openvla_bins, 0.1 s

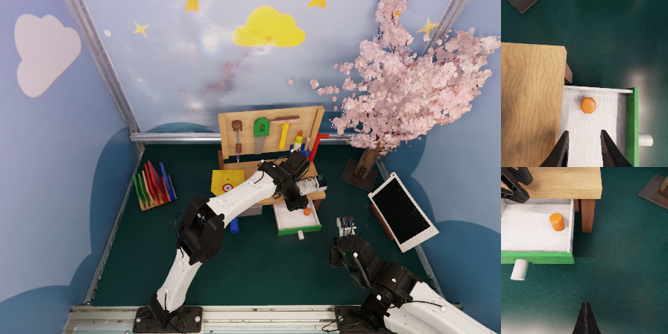R 276 239 802, -11 -18 98, 99 -8 9, 0. L 178 123 861, 51 45 73, 20 76 -61, 32. Camera 897, 1 -63 -77

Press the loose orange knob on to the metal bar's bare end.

128 128 128 128 128 128 0 129 127 129 128 128 128 85
